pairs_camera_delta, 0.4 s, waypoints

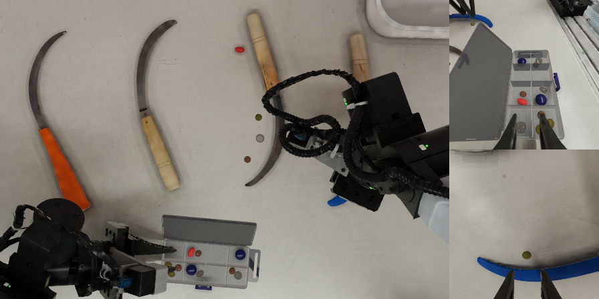R 191 29 644, -1 6 100, 42 -90 6, 26. L -86 164 631, 86 10 49, -8 100 -4, 24. Camera 676, 4 -7 -100

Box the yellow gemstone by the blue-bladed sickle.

R: position x=-1 y=-1 z=+12 rotation rx=-1.0 ry=-1.7 rz=-2.9 grip=-1 | L: position x=-1 y=+1 z=+2 rotation rx=-0.3 ry=-0.7 rz=-0.3 grip=+1
